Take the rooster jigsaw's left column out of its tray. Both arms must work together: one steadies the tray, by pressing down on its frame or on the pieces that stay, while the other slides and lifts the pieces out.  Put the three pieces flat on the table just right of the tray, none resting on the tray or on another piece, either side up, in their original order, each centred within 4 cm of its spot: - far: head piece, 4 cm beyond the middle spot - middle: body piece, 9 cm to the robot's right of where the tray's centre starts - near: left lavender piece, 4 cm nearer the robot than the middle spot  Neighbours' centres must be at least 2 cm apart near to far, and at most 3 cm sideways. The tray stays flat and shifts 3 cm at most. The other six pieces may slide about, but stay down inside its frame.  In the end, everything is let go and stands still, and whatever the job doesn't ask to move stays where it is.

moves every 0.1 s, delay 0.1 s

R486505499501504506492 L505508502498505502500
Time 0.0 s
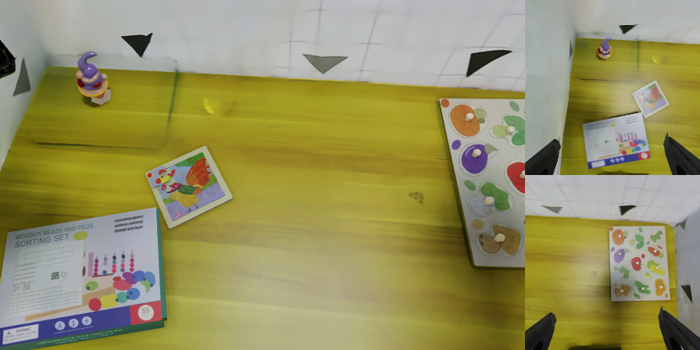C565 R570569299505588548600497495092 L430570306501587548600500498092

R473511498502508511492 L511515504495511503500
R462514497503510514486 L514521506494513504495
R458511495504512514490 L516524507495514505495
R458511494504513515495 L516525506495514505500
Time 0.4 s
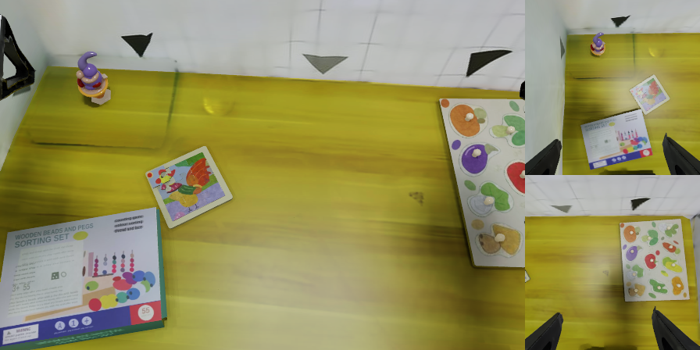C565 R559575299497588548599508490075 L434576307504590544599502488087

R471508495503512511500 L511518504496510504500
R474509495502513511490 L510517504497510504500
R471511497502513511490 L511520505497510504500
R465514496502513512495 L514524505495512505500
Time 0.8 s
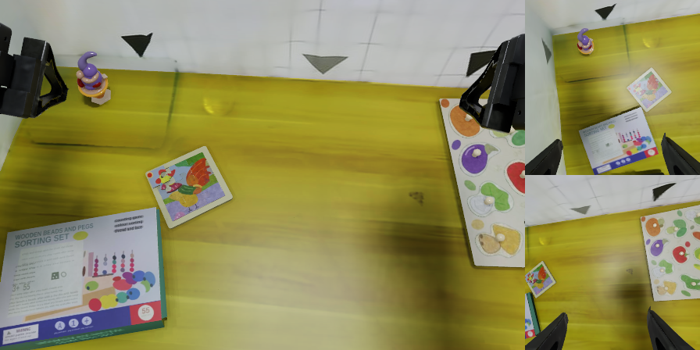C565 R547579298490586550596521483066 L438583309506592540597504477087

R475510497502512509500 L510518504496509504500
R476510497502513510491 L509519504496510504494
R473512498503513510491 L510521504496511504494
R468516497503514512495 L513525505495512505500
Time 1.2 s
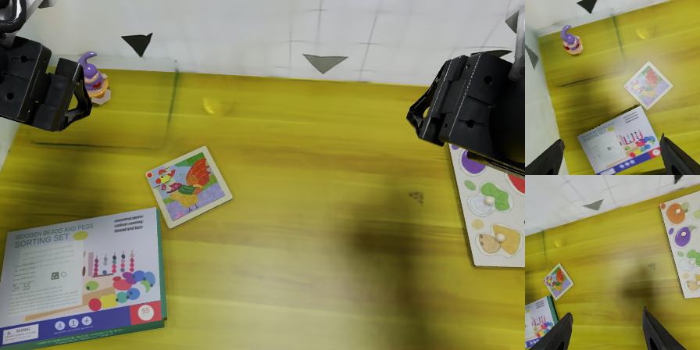C565 R537584297486584552593530477060 L441589310506593535595505469083

R479511497502513509500 L510520504496510504500
R480512497501514509490 L509520503496510504500
R475513500503513510490 L509521503497511504500
R469517499503513512495 L511526504496513505500
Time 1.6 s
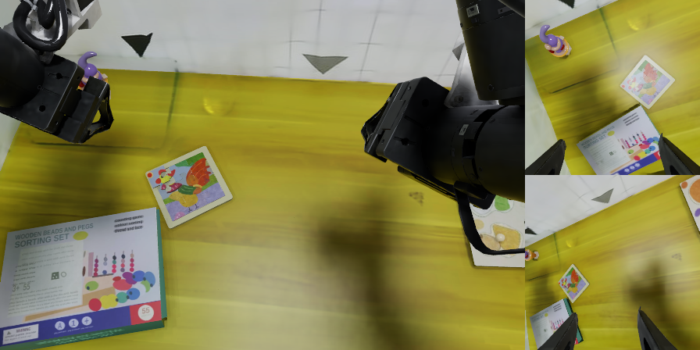C565 R527589297481582554587540470050 L444596311507595531591507459082

R480513498502512509500 L508521502496510504500
R481513499502513509491 L507521502496510504495
R477514502503514510491 L508522503496511504495
R472519501502514511495 L510527503495513505500
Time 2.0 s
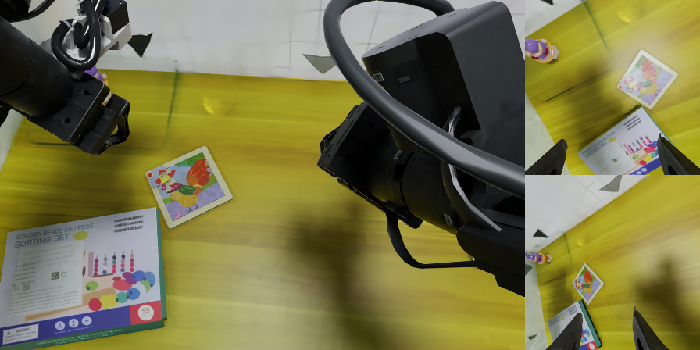C565 R514596297475578558578551464040 L448604312507596526585508448077

R482517501501512508500 L508522502496510504500
R482520502501512508490 L507522501496510504500
R478521504502513509490 L506523502496511504500
R473527503501513510495 L508528502495513505500
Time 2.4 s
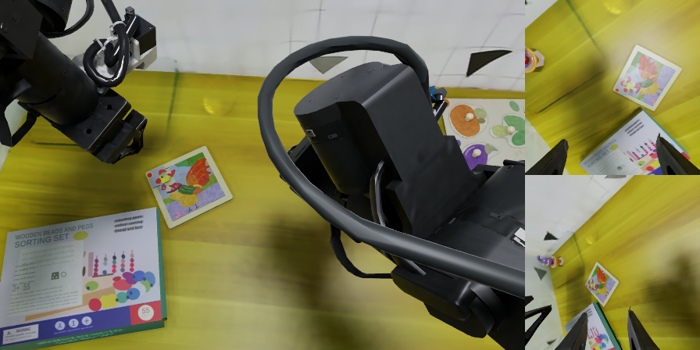C565 R505602297472574561568560459030 L450611313506598521579508440077

R483522502500511507500 L506522501496511504500
R485523503501512507491 L505522500496511504494
R481523505502512509491 L505523501496511504494
R477531504501512510495 L506528501495513504500
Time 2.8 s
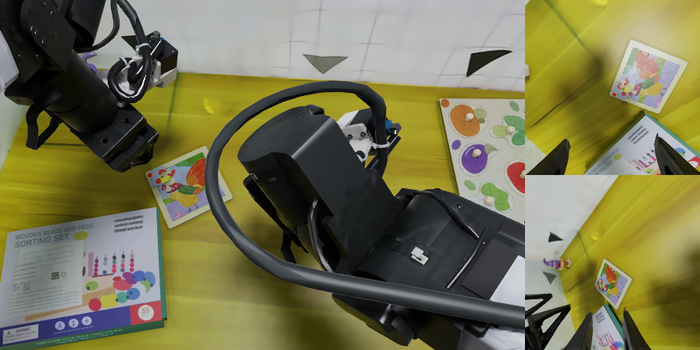C565 R497609298469571564559566454023 L451618314505599517573508432073

R487526503500510507500 L505523500495511504500
R489526504501511507490 L504522499496511504500
R486527507502511509490 L504524500496512504500
R483535506501512509495 L504529499495513504500
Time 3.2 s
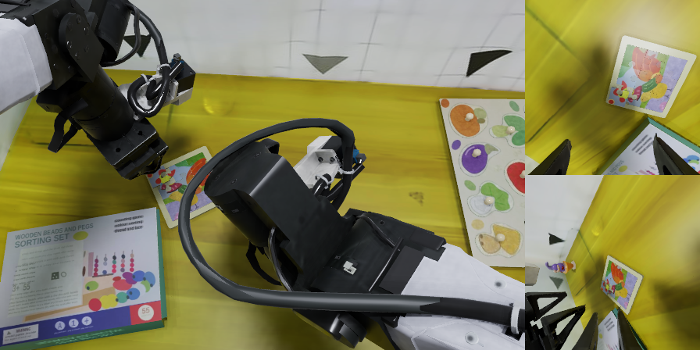C565 R488618300466565568545574451012 L453627314503599511565507424072

R491530503500510505500 L503523499495511503500
R494527504501510506495 L503521498495511504494
R495522507502510508495 L503519500496511504494
R496525506501509507500 L503520499496511504500
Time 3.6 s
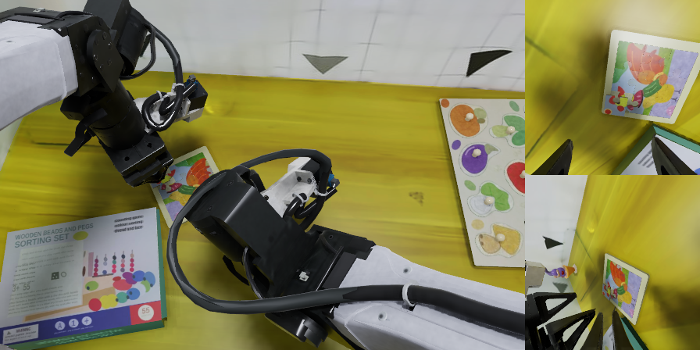C565 R483628302466561571533579448003 L454634314501600506556505418066

R499524503501508505500 L501518498496510503500
R499517502501507503500 L501513498497508502500
R501514502501506501496 L501510499498507502500
R501511503501504501500 L502509499499505502500
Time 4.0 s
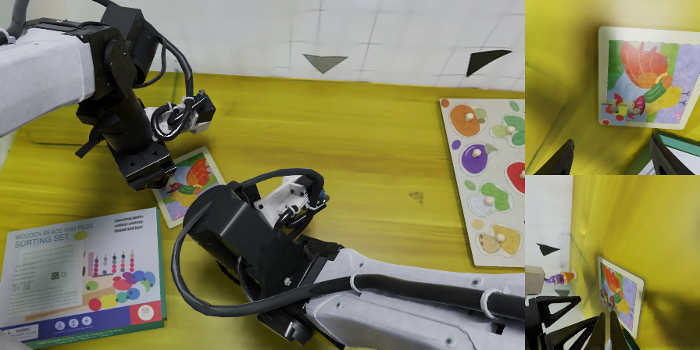C565 R481634303466560573526580446000 L454638314499600503550503414066

R502510503501503501500 L502510499499504502500
R502510502501503500500 L502510498498503501500
R502510503501503500500 L501509498498503501500
R502510503501503500500 L501509498498503501500
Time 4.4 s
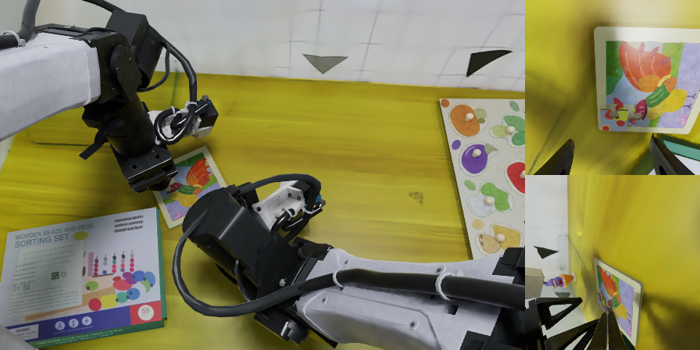C565 R481637304466559573523581446000 L454640314499600503548503413066

R503509503 L501508498499503501500
R504506502501502499500 L501507498
R505504501501502498500 L501505498
R504502501 L501503499
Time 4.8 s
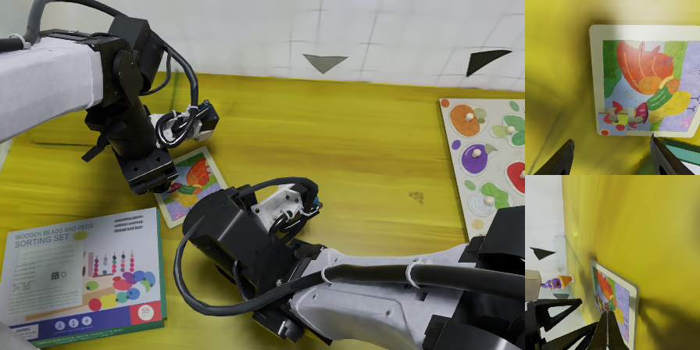C565 R480639304466559573523581446000 L454642314499600503547503412066

R504502501 L501503499
R504502502 L501503499
R504502502 L501503499
R504502502 L501503499
R504501502 L501503499
R504501502 L501502499
R504501501 L501501500
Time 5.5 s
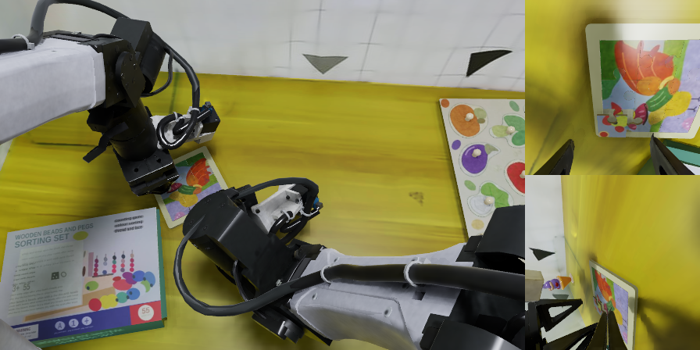C565 R480639304467559574523581446000 L454642314498600502546503411066

R503501501
R503501501
R503501501
R503501501
R503501501
R503501501
hold
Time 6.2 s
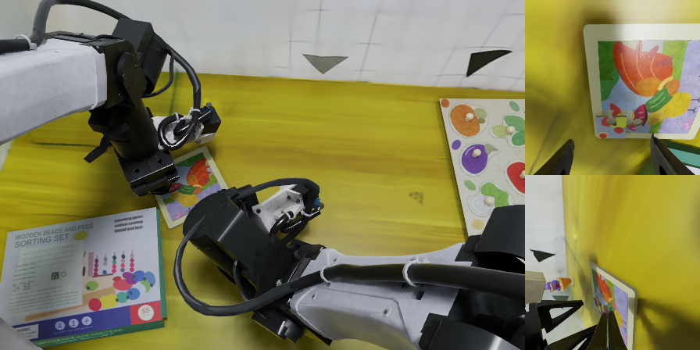C565 R481639304468559574523581446000 L454642314498600502546503411066

hold
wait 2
R504503500 L501506502
R507506500 L502511504500501500500
R507508499 L502512503
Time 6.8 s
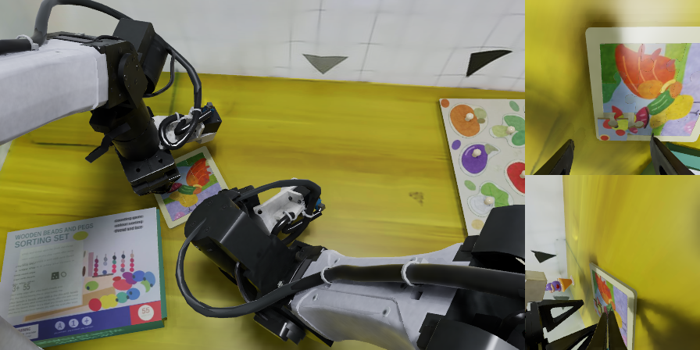C565 R482640304468558575522581446000 L454643315498600503546503411066

R504510500 L500510498498501500500
R502509501 L500507497
R501510501 L499507495498501500500
R502507501 L499506495
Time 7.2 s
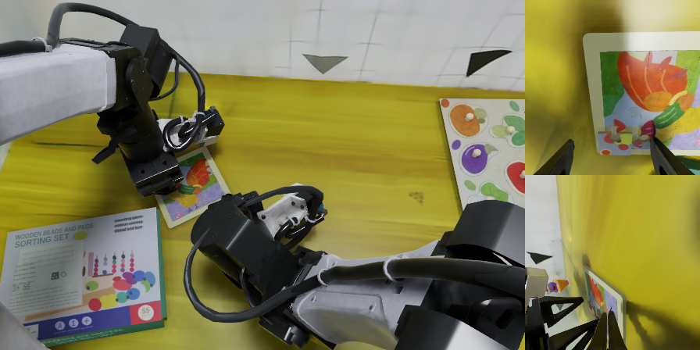C565 R482643304468558575522581446000 L455646315498600502545503411066

R501507501 L499505495
R501507502 L499505495
R501509501 L499505495
R502507501 L499505495
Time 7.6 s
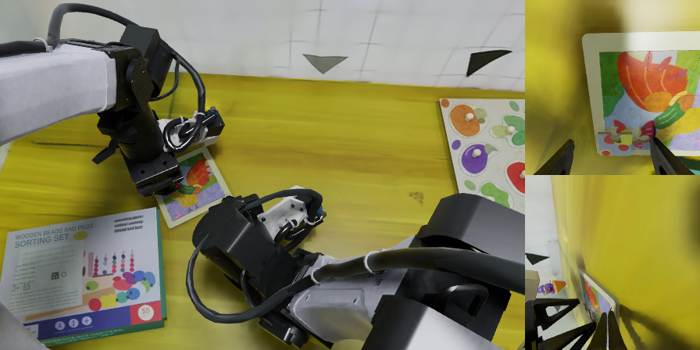C565 R482645304468558575522582446000 L455646315498600502545503411066

R502504501 L499505495
R501501502 L499505495
L498505495
L498504496
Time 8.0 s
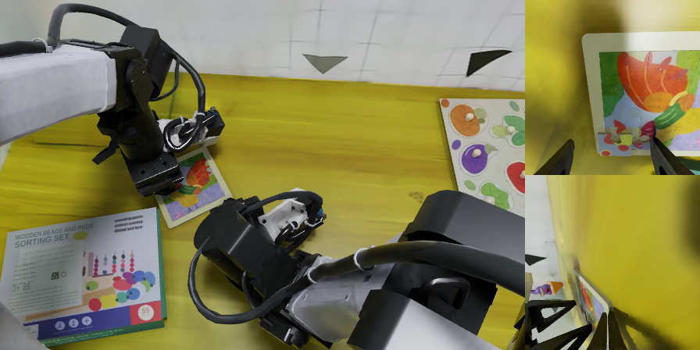C565 R483646304468558575522581446000 L455646315498600502545503411066

L498504495
L498504496
L498505495
L498504496
L498505495
L498504496
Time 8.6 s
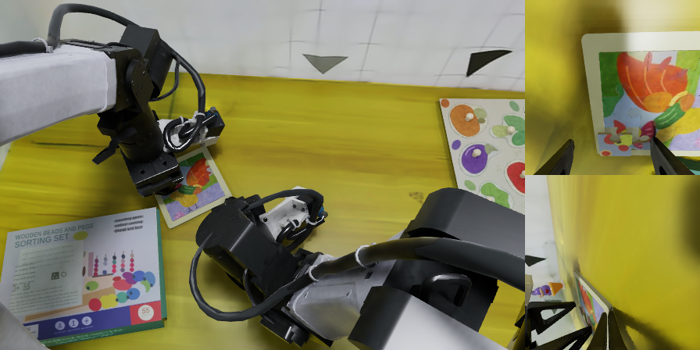C565 R483647304468559575523581446000 L455646315498600502544503410066

L498504496
L498504496
R498492502502500502500 L498504496
R497485503504501504500 L498504496
R496486506502501502500 L498504496
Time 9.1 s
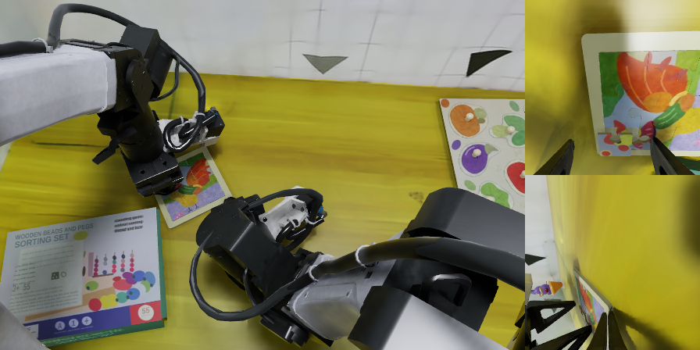C565 R483646304467558575523581447000 L455646315498600502544503410066

R497489507500501499500 L498504495
R497492508 L498504496
R492489509502500503500 L498504495
R492490508502500503500 L498504495
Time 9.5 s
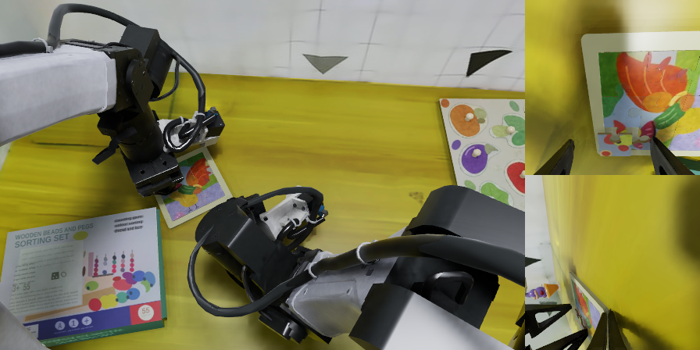C565 R484647304469561573525580445000 L455646315498600502544503410066

R493493507502500503500 L498504496
R493496507502500504500 L498504495
R493499507502500503500 L498505495
R494502505 L499505495
R495502503 L500505495
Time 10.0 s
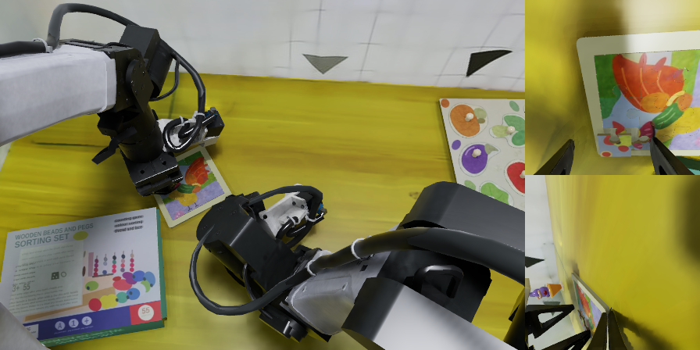C565 R483647305468559575524581446000 L454646315497600503544504410066

R495502503 L500505495
R495502502 L500505495
R495501502 L500505494497499500500
R495501502 L500505494
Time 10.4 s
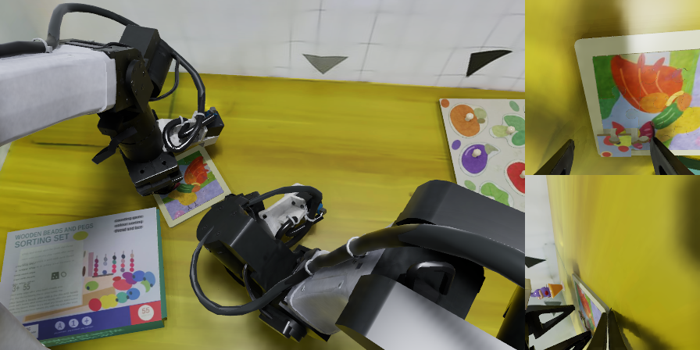C565 R483647306468558575523581447000 L454646316497600503544504410066

R495501502 L500505495
R495501502 L500505495
R495501502 L500505495
R495501502 L500505495
R495501502 L500505495
R495501502 L500505495
R495501502 L500505495
R495501502 L500505495
R494490502502500503500 L500505495
R493479503504500506500 L500505495
R492476505502500503500 L500505495
R491474508499500501500 L500505495
R490476509 L500505495
R490480509502500505500 L500505495
R494490504502500504500 L500505495
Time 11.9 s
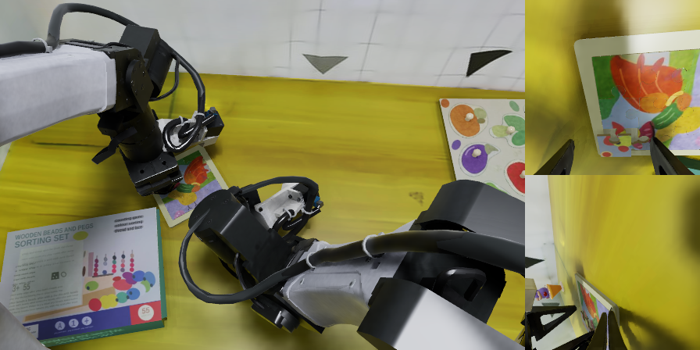C565 R482645307470561573525579445000 L454646316497600503544504410066

R495493503502500503500 L500505495
R496496503502500503500 L500505495
R497498502 L500505495
R499498501 L500505495
